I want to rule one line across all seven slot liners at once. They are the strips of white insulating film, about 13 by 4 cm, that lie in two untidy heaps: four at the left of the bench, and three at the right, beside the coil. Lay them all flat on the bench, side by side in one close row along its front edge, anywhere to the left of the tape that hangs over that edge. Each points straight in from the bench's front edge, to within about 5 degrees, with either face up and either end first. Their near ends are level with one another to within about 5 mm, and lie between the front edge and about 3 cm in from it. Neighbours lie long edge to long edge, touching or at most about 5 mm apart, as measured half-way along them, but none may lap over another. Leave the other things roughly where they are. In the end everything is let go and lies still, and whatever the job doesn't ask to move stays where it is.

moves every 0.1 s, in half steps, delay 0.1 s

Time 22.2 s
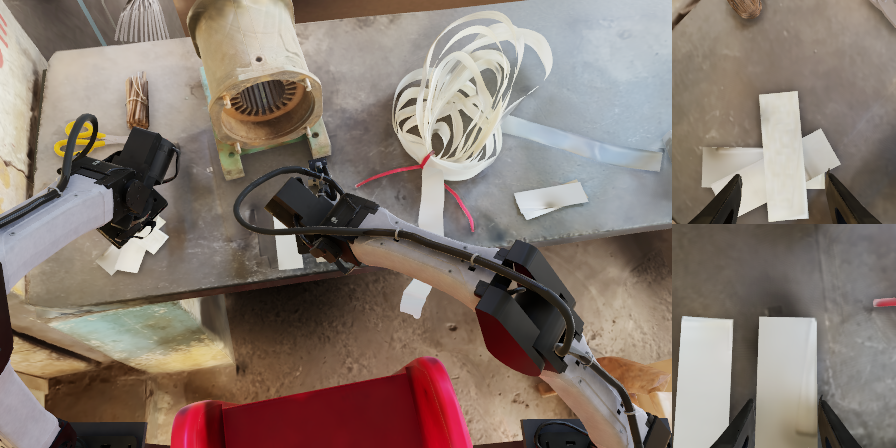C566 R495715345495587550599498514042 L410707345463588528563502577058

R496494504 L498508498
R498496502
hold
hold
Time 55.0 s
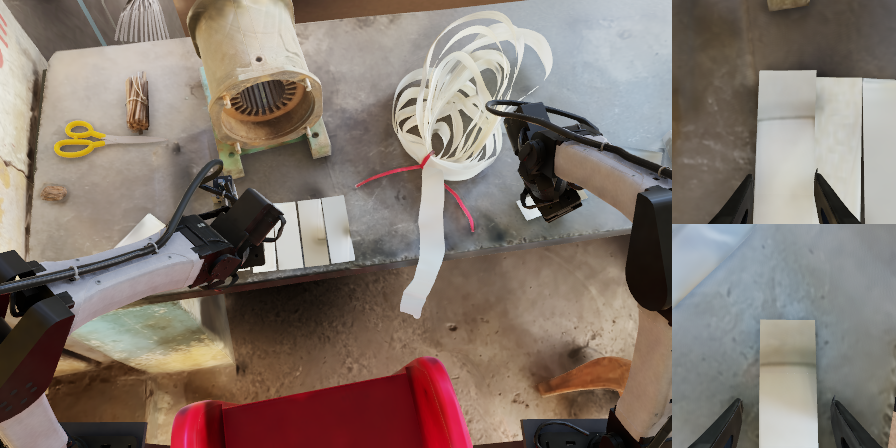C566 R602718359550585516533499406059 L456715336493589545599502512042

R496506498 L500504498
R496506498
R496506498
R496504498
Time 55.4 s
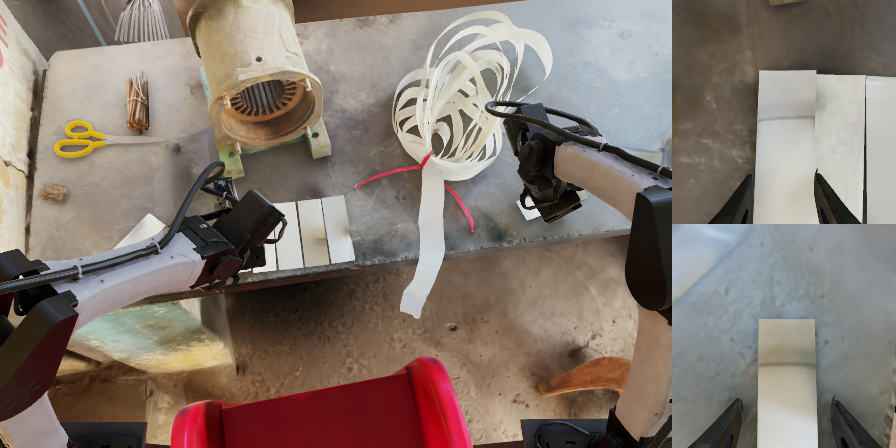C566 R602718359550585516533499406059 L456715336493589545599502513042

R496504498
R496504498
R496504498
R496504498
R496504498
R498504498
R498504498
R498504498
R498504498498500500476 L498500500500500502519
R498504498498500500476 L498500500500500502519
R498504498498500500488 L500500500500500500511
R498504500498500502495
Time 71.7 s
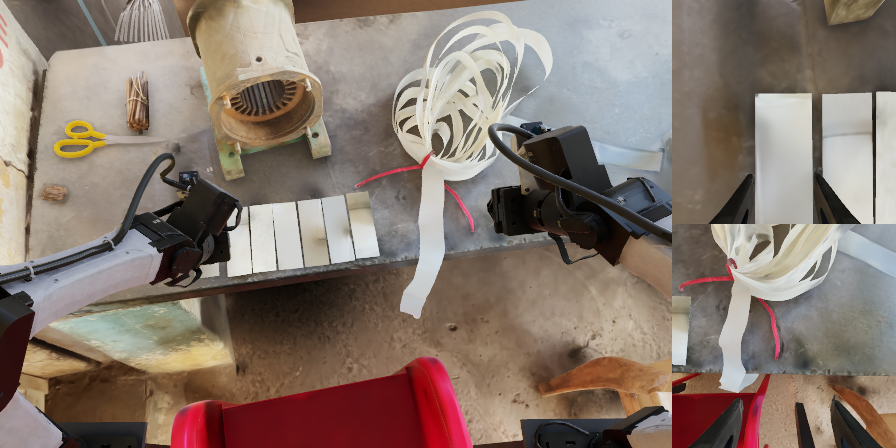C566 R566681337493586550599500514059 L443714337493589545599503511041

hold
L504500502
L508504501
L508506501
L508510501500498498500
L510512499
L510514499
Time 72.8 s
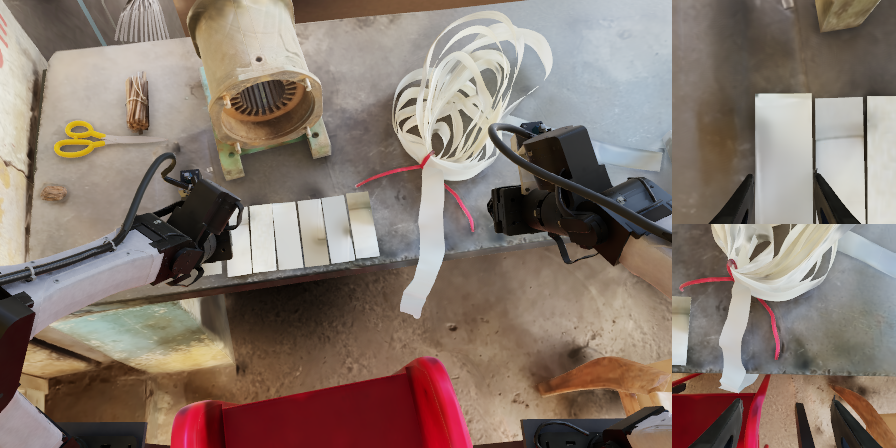C566 R566681337493586550599500514059 L444713338494588546599501511041

L506518497
L506518495
L506518497
L506516497
L502510500
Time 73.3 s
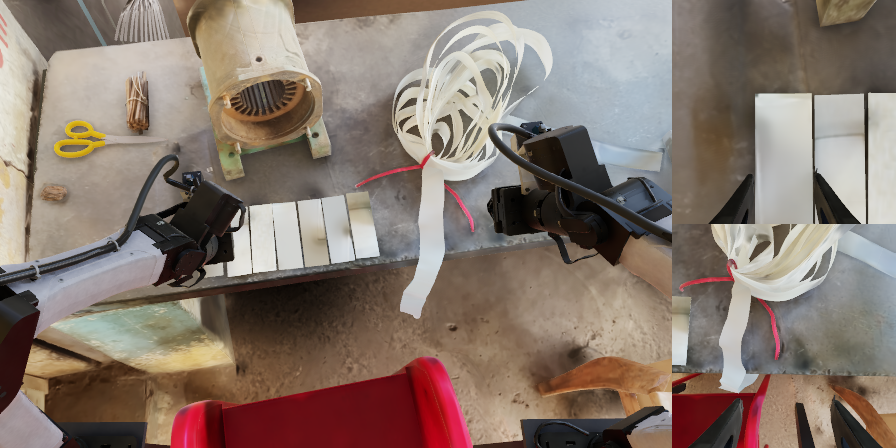C566 R566681337493586550599500514059 L444715338493589545599502511041

L502502502
hold
hold
hold
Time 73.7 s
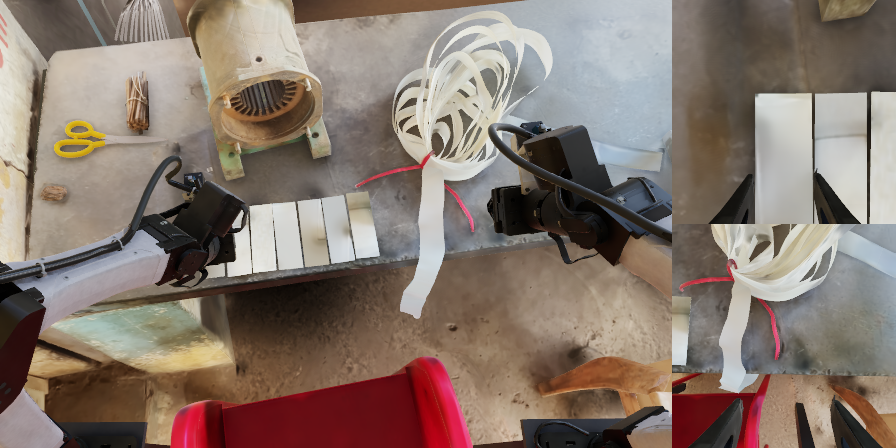C566 R566681337493586550599500514059 L445715338493589545599501512041

L500502500500498502519
L500500500500498502519
L498500500500500502511
hold
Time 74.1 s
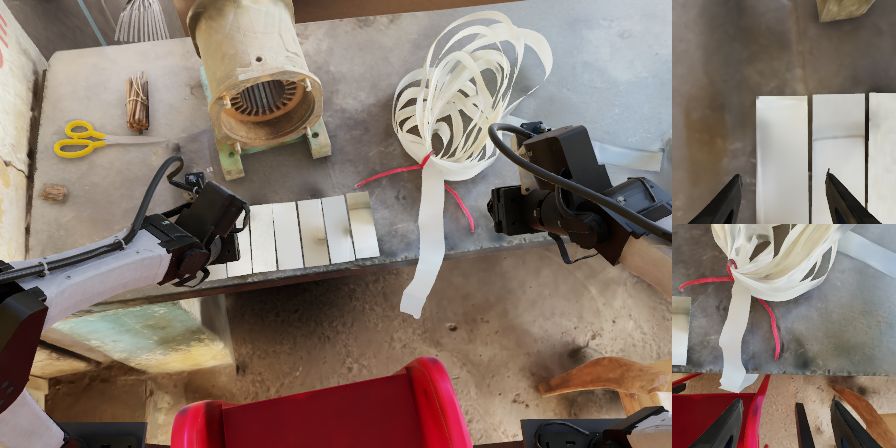C566 R566681337493586550599500514059 L445715338493589545599501512059

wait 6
L500488502504500498500
L500476504506500497500
L503454508509500495500
L505434511515500492500
L511418511513500492500
L513418505508500495500
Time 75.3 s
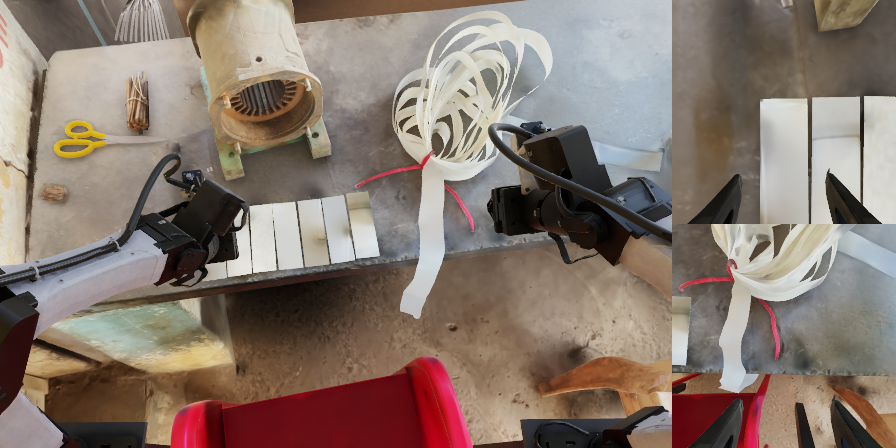C566 R566681337493586550599500514059 L444711338493588547599501513059

L518422500
L524426495504500496500
L525426491504500496500
L525426491503498494500
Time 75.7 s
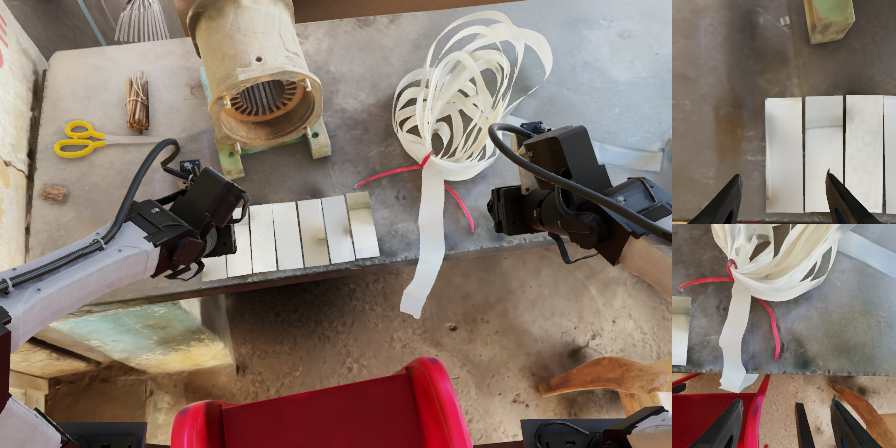C566 R566681337493586550599500514059 L446703337491589544599504512059

L525426487505498493500
L527426487505496493500
L528426483507496493500
L528426483509496491500
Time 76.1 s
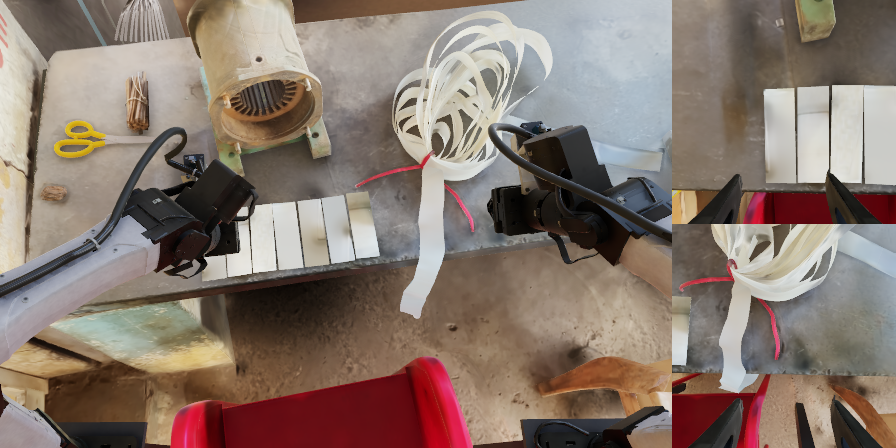C566 R566681337493586550599500514059 L449695333490590542599507511059

L523434485509496491500
L519442490509496491500
L514458496509496491500
L510468499507496491500
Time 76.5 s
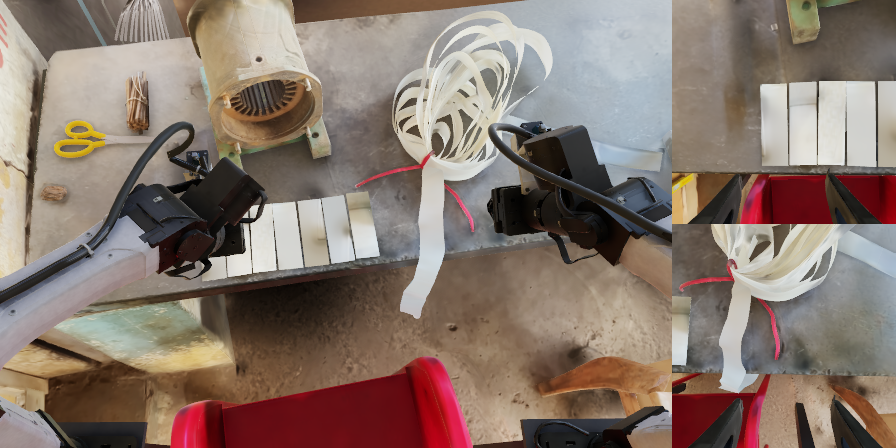C566 R566681337493586550599500514059 L451689331490590542599506511059

L506472499507496493500
L506472501507498493500
L506474499507498493500
L506474499507498493500
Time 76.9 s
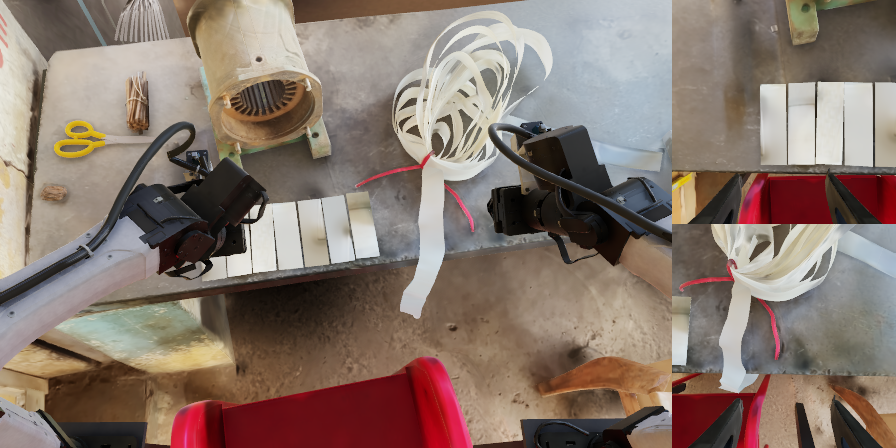C566 R566681337493586550599500514059 L452689331490590543599505512059

L504476500505498493500
L502486502
L502494502
L500502500
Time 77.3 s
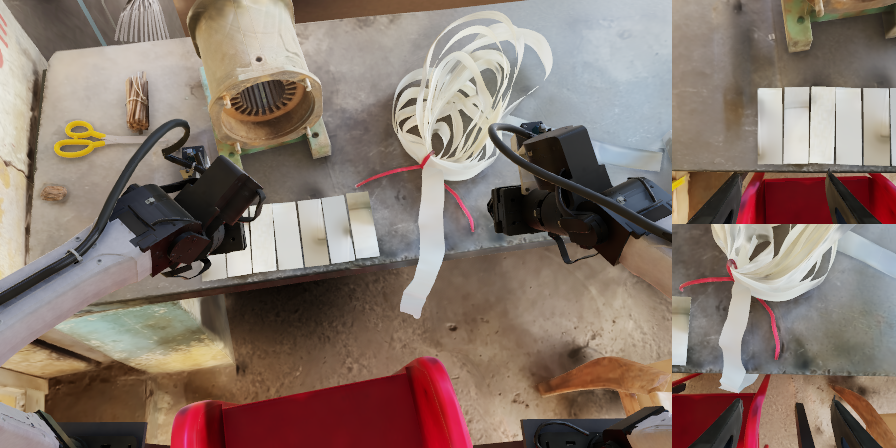C566 R566681337493586550599500514059 L452685331492589545599502513059

hold
hold
hold
hold
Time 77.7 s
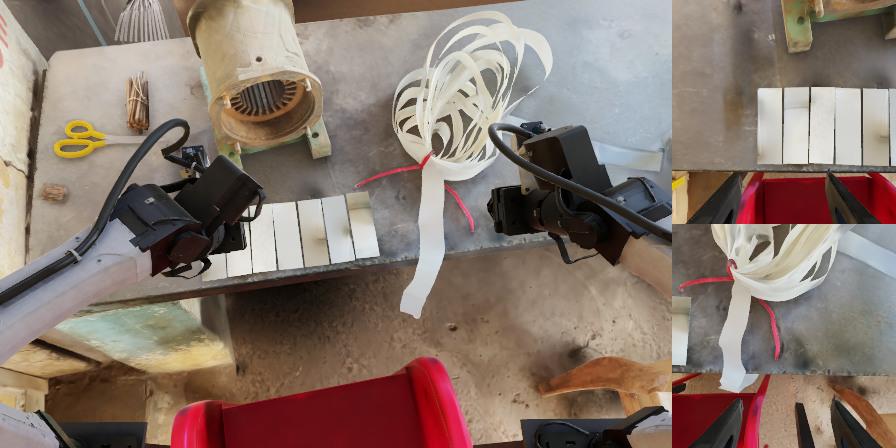C566 R566681337493586550599500514059 L452685331492589546599502513059

hold
hold
hold
hold
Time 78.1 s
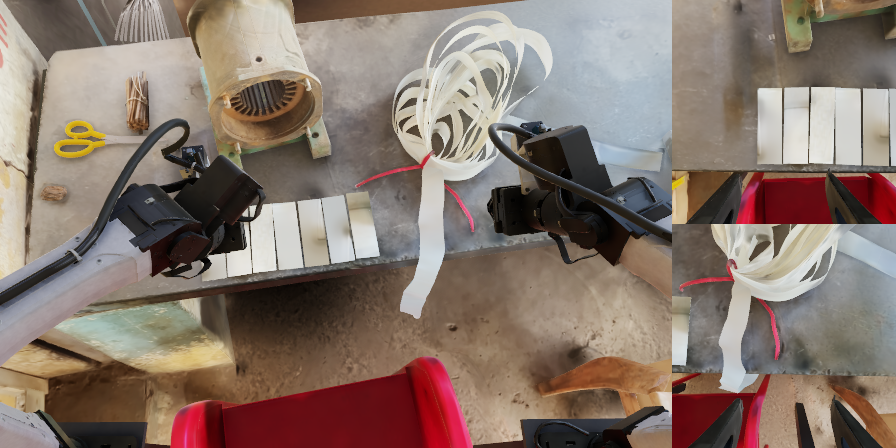C566 R566681337493586550599500514059 L452685331492589546599502513059

hold
hold
hold
hold
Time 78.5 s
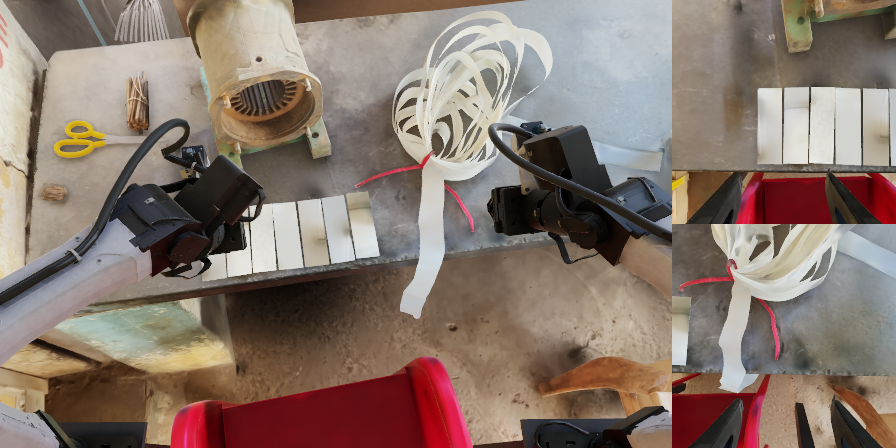C566 R566681337493586550599500514059 L452685331492589546599502513059

done
